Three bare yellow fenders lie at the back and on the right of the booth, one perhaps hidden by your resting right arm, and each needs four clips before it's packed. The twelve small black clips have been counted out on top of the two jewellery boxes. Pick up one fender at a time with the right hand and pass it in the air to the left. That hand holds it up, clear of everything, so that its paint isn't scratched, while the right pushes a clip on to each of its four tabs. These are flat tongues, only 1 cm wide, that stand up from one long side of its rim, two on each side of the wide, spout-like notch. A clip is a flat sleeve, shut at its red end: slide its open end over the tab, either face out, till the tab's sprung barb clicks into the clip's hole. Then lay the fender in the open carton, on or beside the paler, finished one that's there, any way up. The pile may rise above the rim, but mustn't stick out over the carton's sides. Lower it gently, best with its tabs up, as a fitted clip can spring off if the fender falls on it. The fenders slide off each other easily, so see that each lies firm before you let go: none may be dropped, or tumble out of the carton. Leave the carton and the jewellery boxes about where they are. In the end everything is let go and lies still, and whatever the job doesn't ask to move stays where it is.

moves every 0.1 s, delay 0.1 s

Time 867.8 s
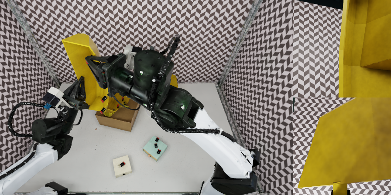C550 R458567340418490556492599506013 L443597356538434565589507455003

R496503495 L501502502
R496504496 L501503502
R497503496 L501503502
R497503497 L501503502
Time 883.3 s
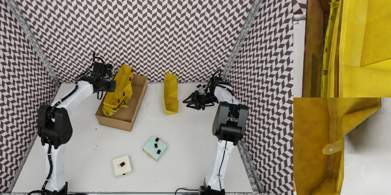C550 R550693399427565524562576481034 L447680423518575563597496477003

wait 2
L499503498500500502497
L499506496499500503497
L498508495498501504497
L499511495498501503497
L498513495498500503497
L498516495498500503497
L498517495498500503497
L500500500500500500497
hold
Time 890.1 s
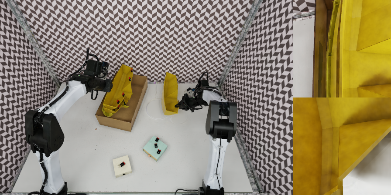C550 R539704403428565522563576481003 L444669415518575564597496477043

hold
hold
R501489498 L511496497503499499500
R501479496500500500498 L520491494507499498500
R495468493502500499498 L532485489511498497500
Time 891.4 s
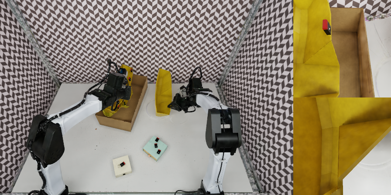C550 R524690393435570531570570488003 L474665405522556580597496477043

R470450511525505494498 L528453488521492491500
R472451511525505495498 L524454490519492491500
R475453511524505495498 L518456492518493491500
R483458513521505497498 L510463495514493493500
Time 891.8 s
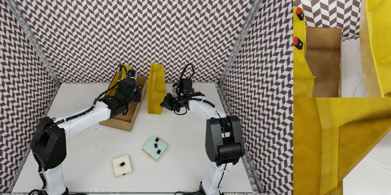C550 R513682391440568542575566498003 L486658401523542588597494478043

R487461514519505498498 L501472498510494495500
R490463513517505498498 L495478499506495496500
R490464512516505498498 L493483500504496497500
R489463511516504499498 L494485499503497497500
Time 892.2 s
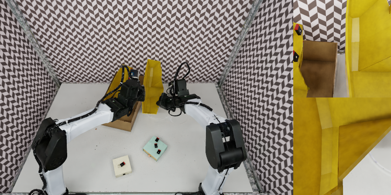C550 R509680391445567549578563501003 L487654401521536591598493480043

R491463511516503500498 L495485498503498497500
R493464511515503501498 L495486498503498498500
R493464511515503501498 L495487498503498498500
R493464510515502501498 L496488498502499498500
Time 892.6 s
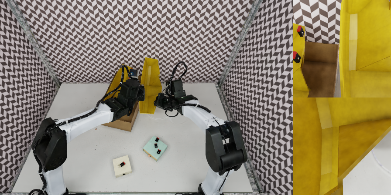C550 R507678391447567553579561503003 L487654401520535592598492482043

R492464509514502501498 L497489498
R494465510513502502498 L499493498
R497467511513502502498 L500498499
R498468511512502503498
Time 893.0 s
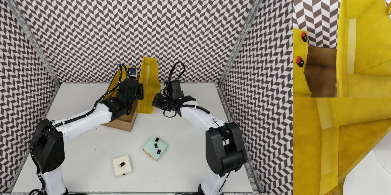C550 R505677391448566554580559504003 L486650401520532593598491482043

R498468511512502503498 L501503500
R498467511511501503498 L501503500
R498467510512501503498 L501503500
R497469510511501503498 L501503500
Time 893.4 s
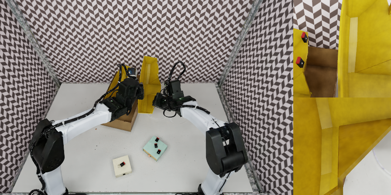C550 R505675391449564556580559505003 L486650401520532593598491482043

R497476509509500503498 L501503500
R498486506505500502498 L501503500
R498495504 L501503500
R499498502 L501503500
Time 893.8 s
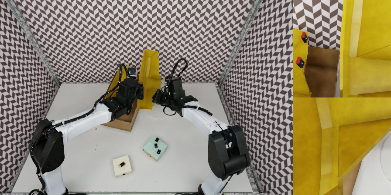C550 R505669393447559561579561510003 L486650401520532593598491482043

R499499502 L501503500
L501503500
R500502500 L501503500
R500504500 L501503500
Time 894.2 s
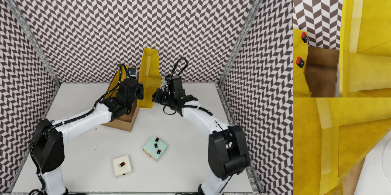C550 R505668394447558562579561510003 L486650401520532593598491482043

R500504499 L501503500
R500504499 L501502500
R500504499 L501502500
R500504499 L501502500
R500504499
R500504499
R500503500
R500503500
R500503500
R500503499
R500503499 L501503510501499500500
R500503499 L502504517502499501500
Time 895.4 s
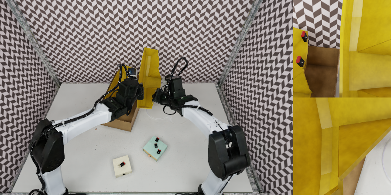C550 R505668394447558562579561510003 L486651401520533592598491482043

R500503500 L502504522503499501500
R500503499 L501498522504499500500
L498490519505499499500
L497486518505499498500
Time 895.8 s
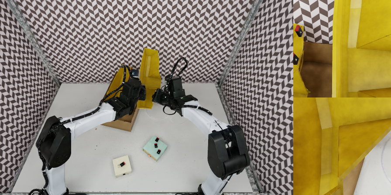C550 R505669394447558562579561510003 L488656405518535592598493483043

L499486516505499498500
L500490516505500498500
L499493515504500499500
L499494515503500499500
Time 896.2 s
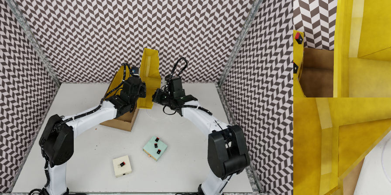C550 R505669394447558562579561510003 L488656408519533592598493483043

L499492515503499499500
L498490512504499499500
L497491509503499499500
L496492507
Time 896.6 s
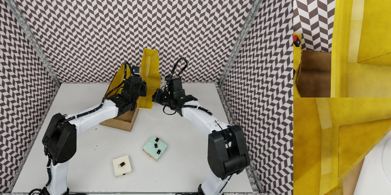C550 R505669394447558562579561510003 L489656410519533593598492483043

L496492507
L496492507
L496492507
L497492506
L499494504
L501497502
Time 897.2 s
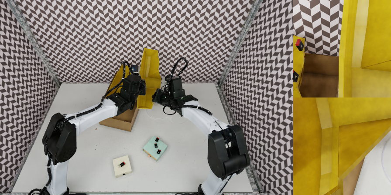C550 R505669394447558562579561510003 L488654412518531593598492484043

hold
hold
hold
L500500500500500500460
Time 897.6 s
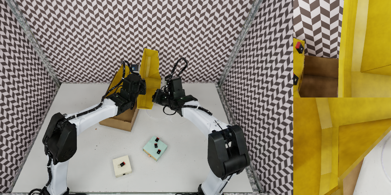C550 R505669394447559561579561510003 L488654412518530594598492483043

L500500500500500500460
L500500499500500500479
hold
hold
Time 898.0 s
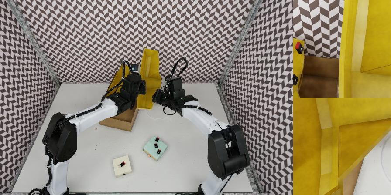C550 R505669394447559561579561510003 L488654412518530593598492483003

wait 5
R500499500500500500526
R500499500500500500526
R500499500500500500517
hold
hold
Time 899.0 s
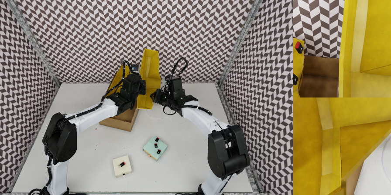C550 R505669394447558562579561510028 L488654412518531593598492483003

hold
R508494493
R514488486
R521493473496499495500
R525503463491497491500
R520514468490497490500
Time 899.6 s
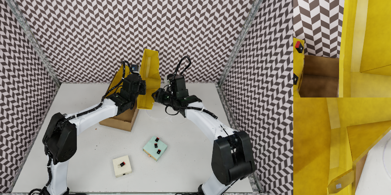C550 R508662389447557562579560512028 L488654412518531593598492483003

R515531466485496486500 L496494496503501499497
R512542463482495483500 L492489491506502499497
R511539468484496485500 L492485490507502498497
R509537466485496484500 L488462484513503495497
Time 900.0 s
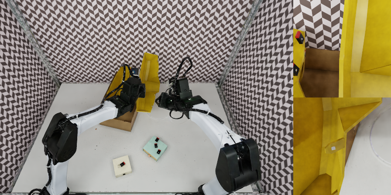C550 R511667380451569553584553509028 L486662409517535592598497483003

R507536464486496483500 L484439480519504492497
R506535464486496483500 L481432477521505491497
R505535463486496482500 L481428476524505490497
R506535464486497482500 L480432476524506490497
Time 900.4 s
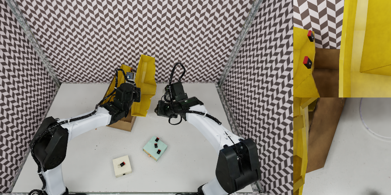C550 R510674371457580542589544509028 L480653403520523595598496480003

R505537463486497481500 L479439475523506491497
R505538461486497480500 L479442474523507492497
R505540460485498480500 L479439472524507492497
R505540461485498480500 L479439471524507492497
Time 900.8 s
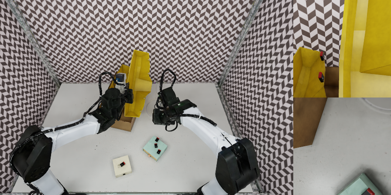C550 R507680361466588533594532512028 L473644395524507597597496476003

R506541462485499480500 L479437469524507493497
R507541463485500480500 L479438468525508493497
R507540464485501480500 L479441467524508493497
R511531474488502484500 L479443466524508494497
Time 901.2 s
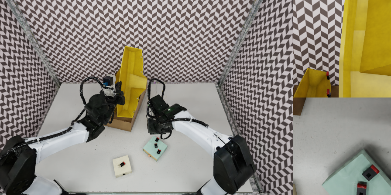C550 R504688351476594522597521515028 L465633387528489595596496471003

R514523483491503487500 L479445465524508494497
R516516491494504490500 L479446465524508495497
R515515493495503491500 L479447464523508495497
R514514494495503492500 L480448463523508495497
